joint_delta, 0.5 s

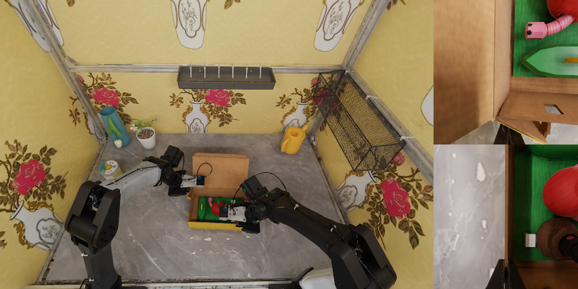R joints 30 84 51 -44 -19 -54, 218 -115 69, 2 38 -92, 100 -6 0, 2. L joints -24 111 80 -43 18 69, 366 90 62, 12 -38 -92, -99 5 -15, 0. Camera -68 -16 845, 66 -2 -75, -2 -100 1

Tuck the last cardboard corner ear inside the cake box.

R500500500500500500498 L473488479505504474500
